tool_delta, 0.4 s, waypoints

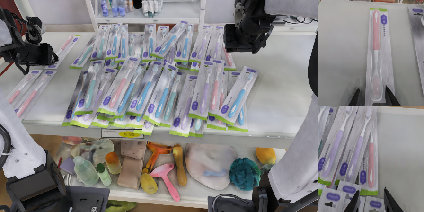R 206 350 560, 2 80 60, 100 0 -3, 34. L -402 402 636, 8 68 73, 100 -3 -7, 35. Camera 417, -4 72 69, 100 5 0

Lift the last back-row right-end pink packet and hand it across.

R500500500500500500501 L527499465501506503501
